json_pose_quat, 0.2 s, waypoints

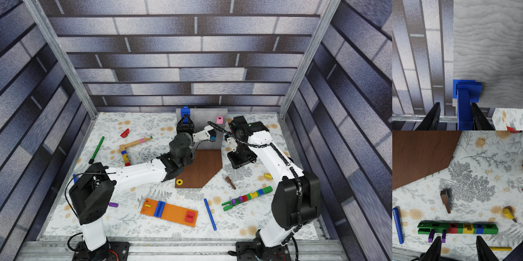R 299 -234 144, 8 -1 -100, 42 -91 5, 45. L 424 -14 288, 100 1 2, 2 -1 -100, 38. Camera -122 -53 875, 64 0 -77, 0 -100 0
{"right": {"position": [0.299, -0.234, 0.144], "rotation": [0.015, 0.976, 0.215, 0.037], "gripper": 0.045}, "left": {"position": [0.424, -0.014, 0.288], "rotation": [0.504, -0.500, 0.488, -0.507], "gripper": 0.038}}

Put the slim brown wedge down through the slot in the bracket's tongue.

{"right": {"position": [0.292, -0.218, 0.095], "rotation": [0.021, 0.961, 0.276, -0.028], "gripper": 0.044}, "left": {"position": [0.383, -0.001, 0.267], "rotation": [0.448, -0.532, 0.501, -0.515], "gripper": 0.040}}
